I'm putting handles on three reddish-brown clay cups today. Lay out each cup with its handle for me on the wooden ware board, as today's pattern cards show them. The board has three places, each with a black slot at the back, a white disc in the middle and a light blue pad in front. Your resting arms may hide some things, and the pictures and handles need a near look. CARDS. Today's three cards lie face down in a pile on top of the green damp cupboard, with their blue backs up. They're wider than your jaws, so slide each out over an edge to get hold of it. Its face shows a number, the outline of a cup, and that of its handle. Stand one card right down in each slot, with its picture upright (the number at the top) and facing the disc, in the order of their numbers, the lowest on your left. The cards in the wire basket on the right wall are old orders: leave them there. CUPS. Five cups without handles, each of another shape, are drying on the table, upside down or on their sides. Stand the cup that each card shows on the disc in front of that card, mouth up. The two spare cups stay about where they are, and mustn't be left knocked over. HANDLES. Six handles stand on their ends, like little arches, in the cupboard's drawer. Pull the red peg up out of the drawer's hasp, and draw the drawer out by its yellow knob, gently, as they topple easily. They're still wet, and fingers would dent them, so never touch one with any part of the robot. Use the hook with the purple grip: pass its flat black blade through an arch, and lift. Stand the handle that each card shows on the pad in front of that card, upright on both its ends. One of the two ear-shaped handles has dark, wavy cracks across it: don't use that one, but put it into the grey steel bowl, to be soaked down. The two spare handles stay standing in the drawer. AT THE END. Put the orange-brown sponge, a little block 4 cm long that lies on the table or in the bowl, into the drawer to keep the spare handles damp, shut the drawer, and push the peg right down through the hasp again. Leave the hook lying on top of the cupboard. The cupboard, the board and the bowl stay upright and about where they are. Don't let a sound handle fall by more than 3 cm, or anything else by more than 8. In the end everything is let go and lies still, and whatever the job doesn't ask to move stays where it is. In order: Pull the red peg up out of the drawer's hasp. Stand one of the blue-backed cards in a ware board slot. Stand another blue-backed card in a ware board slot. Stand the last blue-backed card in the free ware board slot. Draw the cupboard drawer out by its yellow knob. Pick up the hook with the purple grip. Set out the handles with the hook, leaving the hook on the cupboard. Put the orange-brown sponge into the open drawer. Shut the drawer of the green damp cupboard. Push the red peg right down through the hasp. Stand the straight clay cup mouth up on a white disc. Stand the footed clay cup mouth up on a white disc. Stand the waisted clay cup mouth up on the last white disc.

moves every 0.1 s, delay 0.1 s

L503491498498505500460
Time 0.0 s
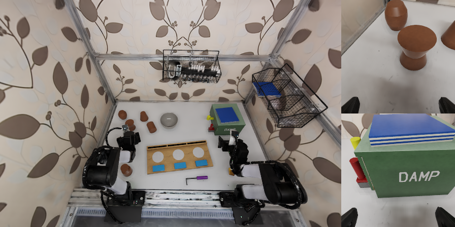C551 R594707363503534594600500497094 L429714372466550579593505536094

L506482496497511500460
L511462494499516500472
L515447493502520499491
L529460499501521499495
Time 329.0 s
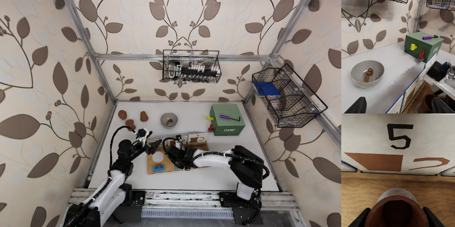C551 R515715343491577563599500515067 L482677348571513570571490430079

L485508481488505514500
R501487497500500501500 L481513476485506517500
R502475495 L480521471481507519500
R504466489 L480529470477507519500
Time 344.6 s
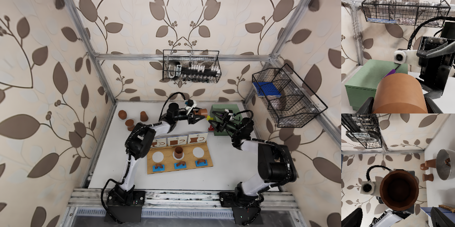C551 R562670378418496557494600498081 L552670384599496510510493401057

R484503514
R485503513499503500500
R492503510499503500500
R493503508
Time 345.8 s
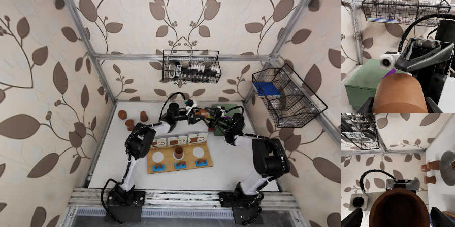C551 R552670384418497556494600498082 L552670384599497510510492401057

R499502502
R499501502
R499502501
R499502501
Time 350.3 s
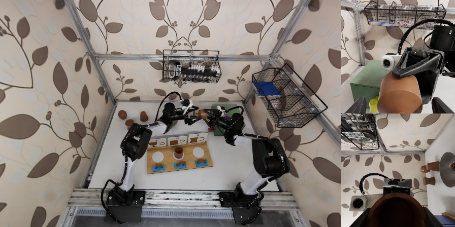C551 R552670384418497557496600498059 L544667383599495512512494401077

R490507479499500486500 L460516497499492504500
R485511474498499482500 L460521497496487506500
R485513476497499483500 L465521501495486506500
R485509477499500482500 L462521503495484507500
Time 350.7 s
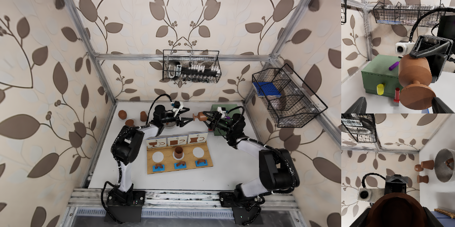C551 R549667376418505558508600502059 L531668380598498519519494402077

R486508481499501481500 L460522501494483508500
R485504481500501480500 L457527498492482509500
R484501481501501480500 L454526497492481508500
R484499483502501481500 L454526497492481508500
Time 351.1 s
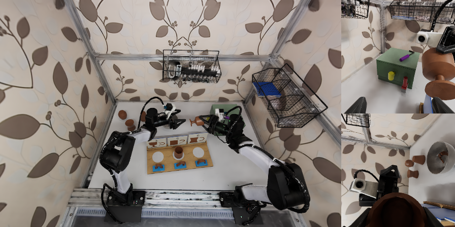C551 R544666368420517557524597505059 L519668379594503534534493406077

R484502483502501481500 L453528496492481509500
R491505490500502485500 L466526499493486508500
R490505491501502484500 L466526498493486508500
R487504490502502483500 L463528496492485508500
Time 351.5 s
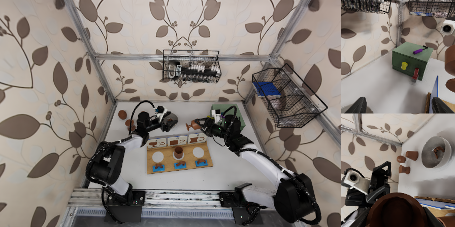C551 R539666362423528557539592508059 L506669377586508550550493414077

R482500487503501483500 L458531493491484508500
R479505487502501481500 L455528492491483508500
R479511491501502479500 L454528492491483508500
R481516494500502479500 L458530492490484508500
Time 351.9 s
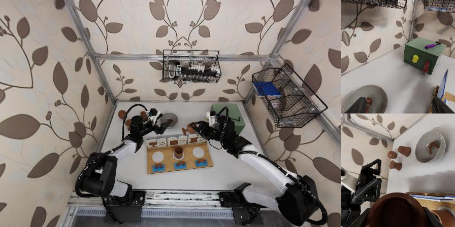C551 R532667356427539557553584511059 L494670374577513562563493423077

R480517494500502479500 L457531492490484508500
R480518493501503478500 L456532491489484508500
R480514492502502480500 L458532491489485508500
R479512492503502479500 L457530491490484508500
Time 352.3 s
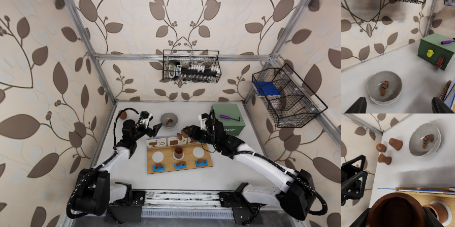C551 R523671351435551556568572513059 L481671371565518574575494435077

R479512493503503479500 L456529491490484508500
R480512494503502480500 L459530491489485507500
R479514494503502479500 L458527491490484507500
R479516494503502478500 L457525491490484507500
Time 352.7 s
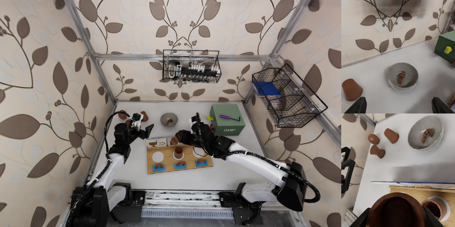C551 R515673346443560557579559517059 L468671368551522583585497448077

R479515494503502480500 L459524491490485507500
R476519494502503479500 L458524490490485506500
R475522495502504478500 L457526489489485505500
R478520497502504481500 L463526490490487504500
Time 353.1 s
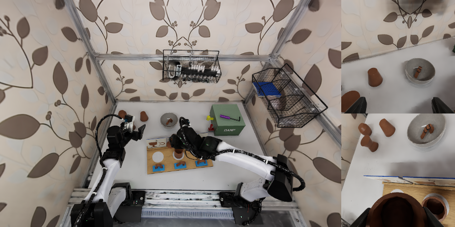C551 R506676343453567558588543520059 L455670366536525590593501463077

R478524497502503480500 L470526493490490502500
R478527498503504478500 L475527496490492501500
R478524499503503479500 L479527498491493500500
R476527497503502479500 L487524499492496500500
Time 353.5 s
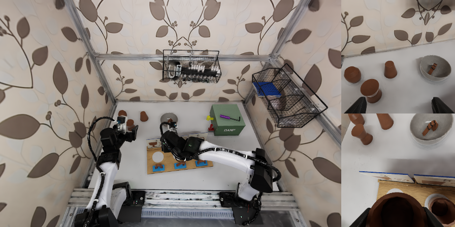C551 R495682341465573559594527523059 L444670364524528593597502474077

R478529498503502479500 L494522499493498500500
R477527500504503480500 L497522499493499500500
R477532500504502485500 L497521499493499500500
R479536500504502489500 L497521500493499500500
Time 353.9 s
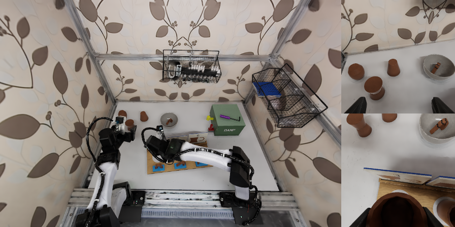C551 R484688340474575560596513525059 L443671364522528593597501476077

R484534502503502492500 L497521500494499500500
R490535503503503494500 L497520500494499500500
R496533502503503496500 L498515500495500500500
R501531501502503497500 L498507500
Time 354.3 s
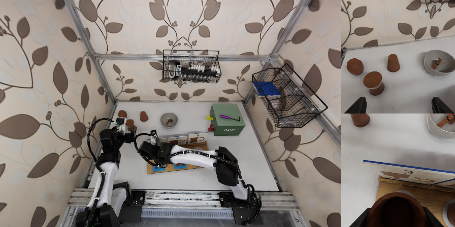C551 R479697340478576561596506526059 L442675363522533592597500477077

R504533500502503495500 L499501501
R504529500501503495500
R504527500501503495500 L502498500
R505527500501502494500 L502498500
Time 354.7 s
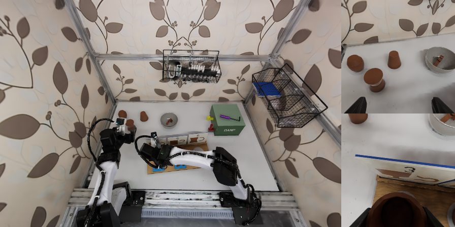C551 R479702340479576562596506526059 L442677363521535591597500477077

R506529499501502494500 L502497500
R506529499500502493500 L502497500
R506528499500503493500 L502497500
R506527499500503493500 L501497500
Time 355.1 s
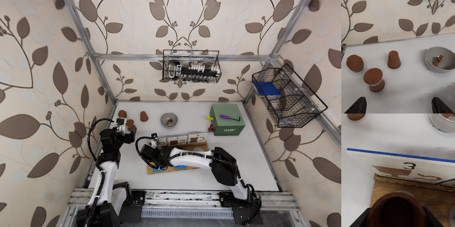C551 R480705340479576561596506526059 L442677363521535591597500477077

R506525499500502493500 L501498500
R506523499501502494500 L501498500
R506521499501502494500 L500498500
R506520499501503494500 L500498500
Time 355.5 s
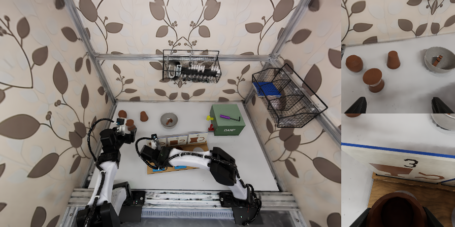C551 R480707340480576561596505526059 L442677363522535591597500477077

R506518499501503494500 L500498500
R506518499501502494500 L500498500
R505518499501502494500 L500498500
R505516499500502495500 L500498500
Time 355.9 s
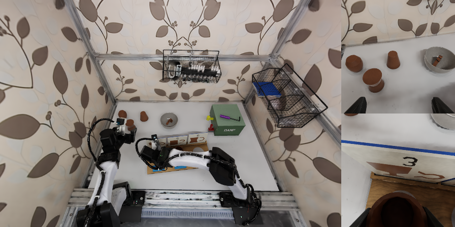C551 R480709340481576562597504525059 L442677363522535591597500477077

R504510500500502496500 L500498501
R504503500
R504502500
R503502500
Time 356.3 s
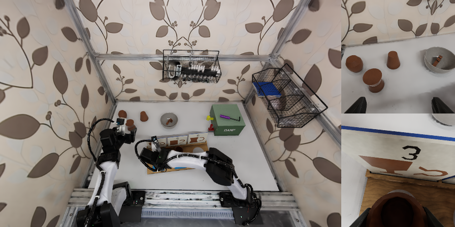C551 R480711340484576563597501524059 L442676363522534591597500477077

R503502500
R502502500
R502502500
R501502500
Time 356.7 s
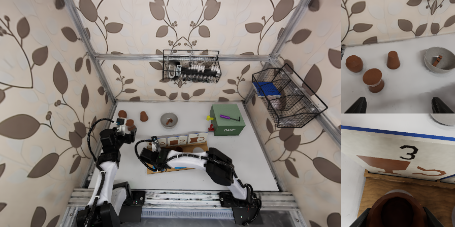C551 R481711340485576563597500524059 L442676363522534591597500477077

hold
hold
hold
hold
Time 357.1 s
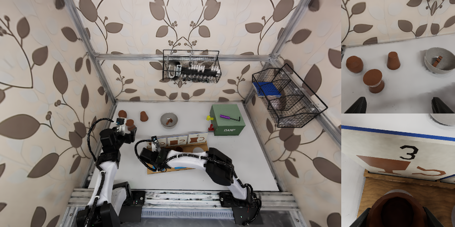C551 R481711340485576563597500524059 L442676363522534591597500477077

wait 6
R500501499499499500518 L497499511500496500509
R501501499499500500518 L494498522500493499509
R499500499500499501512 L488507530496489499505
R497496500 L482515532493486499500
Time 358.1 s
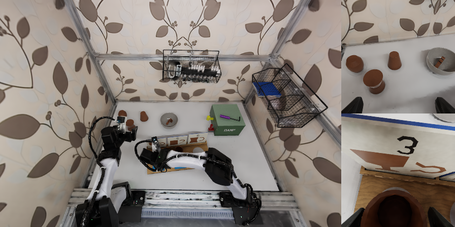C551 R482713339487578562597498524075 L442677367520537591598499479085

R496494501501500503500 L480517527493486500500
R497483500501500504500 L480521526492485500500
R498472498502501505500 L480523526491485500500
R499464497502501505500 L481524527491486500500
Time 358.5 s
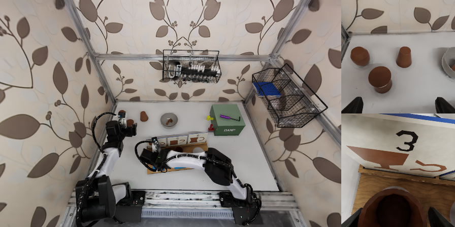C551 R482714339487578561597497524076 L437685376509546588600497491085

R501457494502502505500 L479529522489486501500
R501452491502502506500 L480530516489487502500
R500453489502501506500 L481530512489489502500
R501460490502501505500 L485527507490491502500
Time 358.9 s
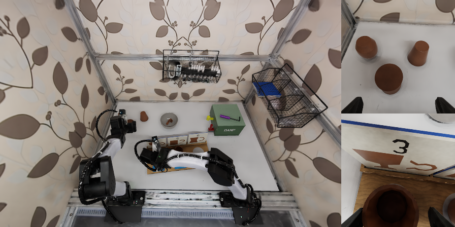C551 R483709337488578561597497524076 L432694384499556583600498503085

R501469491502501504500 L489524505492493501500
R501475493502501504500 L492521504494495501500
R499477494502501504500 L494520503495496500500
R498476495503501505500 L496516503497497500500
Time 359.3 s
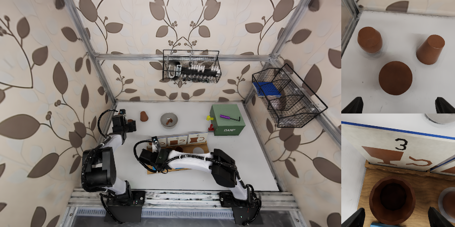C551 R484706335488579560597497524076 L429700387494562578600499508085

R498476496503501505500 L497512504
R498475496503501505500 L497509505
R499476496503501505500 L497508505
R499475497503501505500 L497509505499498501500
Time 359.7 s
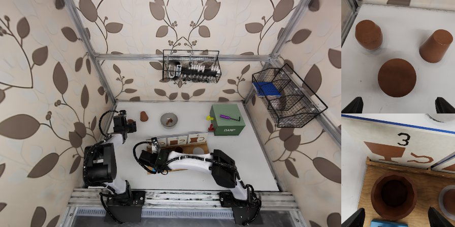C551 R483706333488579560597496525076 L429704388493564577600499509085

R498475497503501505500 L497507504
R499476498503502505500 L498505503
R499476499503502505500 L498503501
R498476500503502505500 L498503500
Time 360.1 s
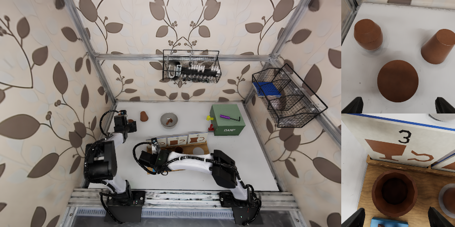C551 R483706333488579560597496525076 L428706389492564577600500510085

R498476500503502505500 L498504499
R498477501503501505500 L499504499
R499483501503501504500 L499504498
R500492501 L499503498
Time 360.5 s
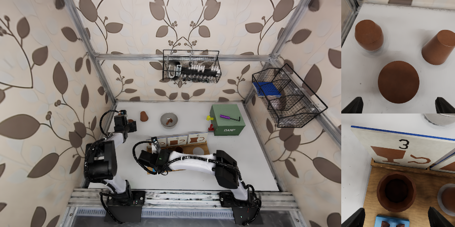C551 R483701332485578561597499524076 L428706390492564577599500511085

L500503498
R499505500 L500503498
R499505500 L500503498
R499505500 L500503498
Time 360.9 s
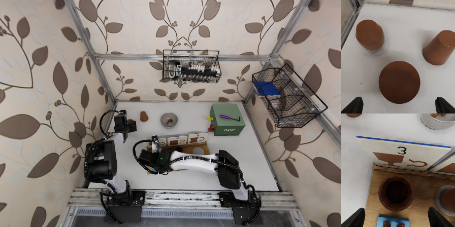C551 R483698333485577562597500524076 L428706390491564577599500511085

R499505500 L501503498
R499505500 L501503498
R499505500 L501503498
R499504500 L500503498
R499504500 L500503498
R499504500 L500503498
R499504500 L500502499
R499504500
R499503500
hold
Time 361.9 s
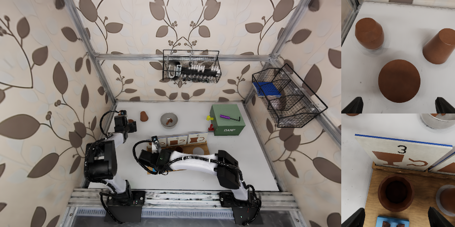C551 R483699333485577562597500524076 L428706389491564576599500511085

hold
hold
L500502505501501500500
L499504509
L498508515
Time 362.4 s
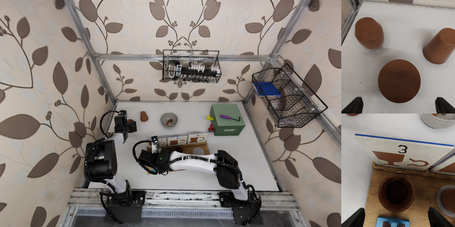C551 R483700333485577562597500524076 L428707390491564576599500511085

L498506519
L498501522504500501500
L498491520506500501500
L498489518506500501500
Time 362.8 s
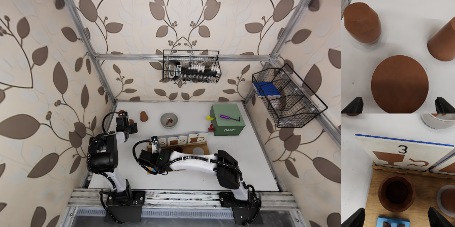C551 R483700333485577562597500524076 L428714392492567574599500511085

L498490517506500501500
L498493517505500500500
L498494516504500500500
L498494516503500500500
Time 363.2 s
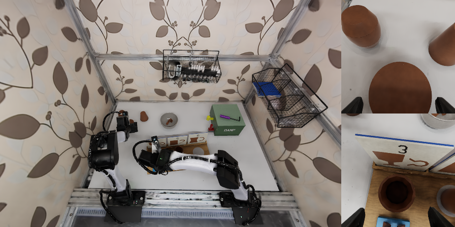C551 R483700333485577562597500524076 L427716394491566575599500511085

L498493516504500500500
L498492515504500500500
L498491512503500500500
L499489511503500500500
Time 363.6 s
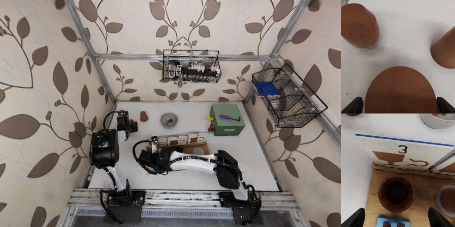C551 R483700333485577562597500524076 L427717396491566574599500511085

L499488510504500501500
L500490508503500500500
L499491507
L499491507
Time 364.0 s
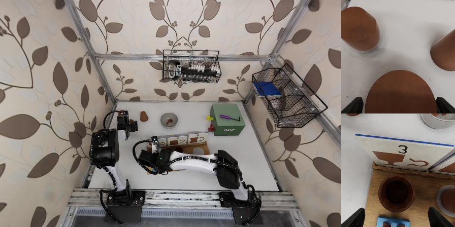C551 R483700333485577562597500524076 L427716397491566575599500511085

L500494505
L501497502
hold
hold
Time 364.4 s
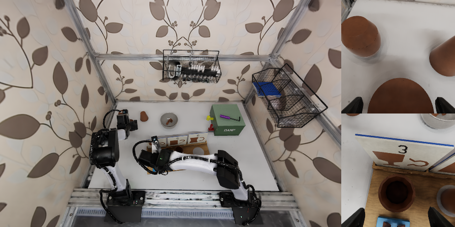C551 R483700333485577562597500524076 L427715398491564576599500511085

R500500500500500500510 L500500500500500500494
R500500500500500500510 L500500500500500500494
R501500500500500500506 L500500500500500500488
L500500500500500500488
L500500500500500500488
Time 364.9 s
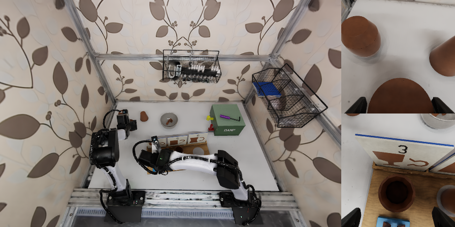C551 R483700333485577562597500524086 L427715398491564576599500511073

L500500500500500500488
L500500500500500500488
L500500500500500500488
L500500500500500500494
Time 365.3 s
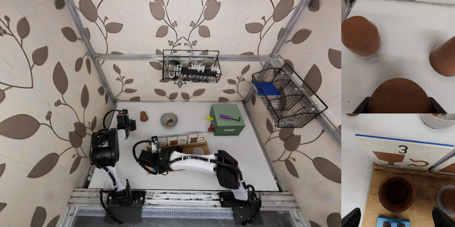C551 R483700333485577562597500524086 L427715398491564576599500511063

L500500500500500500494
R502502503498498504500 L501489495498500500494
R504505506496495508500 L501478490497500499504
R510499506496494512500 L507465488497501496500
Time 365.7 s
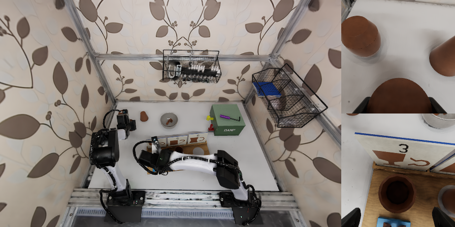C551 R483702332484577562597500525086 L427715398491565576599500511063

R511482507497493518500 L512452489499502494500
R508468508499494522500 L516447492501502492500
R508464506500493525500 L524459484501501487500
R511467505500492525500 L533473475498500482500
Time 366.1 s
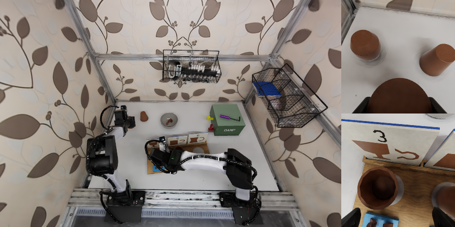C551 R491703333474578557595511528086 L429702396495565576599495511063

R512474504499493522500 L534485471497500481500
R512473505499492522500 L535487470497500480500
R512471505499492523500 L535487470497499479500
R512473503500492521500 L531486474498499481500
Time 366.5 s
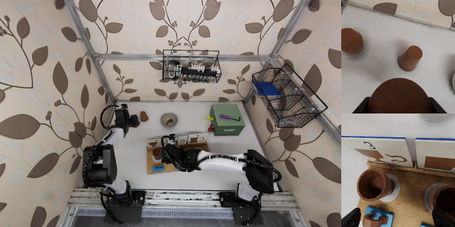C551 R499699334459573554591528531086 L439694391506564577597479511063

R513471503500491523500 L533482475500499480500
R514470502500490524500 L534482474500499479500
R512473502500491521500 L530487476499499481500
R512471502501491522500 L532483478501499481500
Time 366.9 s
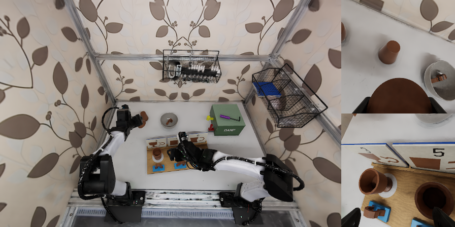C551 R509696335446567550584544533086 L449687386516561578591461511063

R512470501501489523500 L532481480503499480500
R512473499501490521500 L529483482504499482500
R517470500502490523500 L529481482505497480500
R519466499502488526500 L530480482506495478500
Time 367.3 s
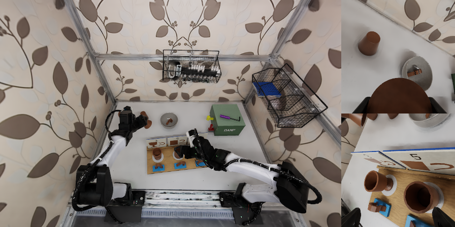C551 R517693337434558547575558533086 L459682381526556579583445511063

R524467498501487528500 L534480479506495476500
R525464499500488529500 L535479479506495475500
R512467494501487524500 L523483486505495480500
R512467492502486524500 L523483487506495479500
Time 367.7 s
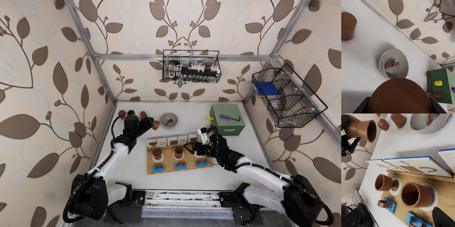C551 R529689340422544545560574532086 L471678374536547581569428510063

R517467492503486525500 L526484485506495478500
R515471492503488521500 L520486487505495482500
R518473494502488521500 L524483486506496480500
R519474494501487522500 L525480486507495477500
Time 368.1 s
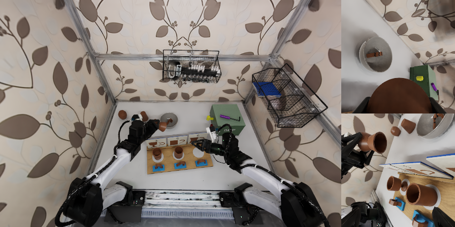C551 R536685341413530540544584531086 L481676369543539582555417511063

R517479494501488518500 L517484488507495481500
R519476497503489517500 L521490489505496481500
R520468498507489517500 L521493491505494480500
R520469499508490516500 L520496492504494482500
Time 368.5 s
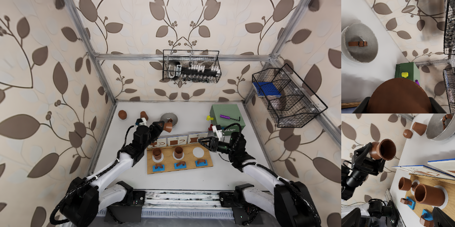C551 R544681342408515537527591530086 L490674364547529583539409510063

R505477501505493512500 L525497488504495480500
R487484500503493509500 L525492487506494476500
R484488498502495506500 L516490491506494480500
R491490499503497504500 L518489488507494478500
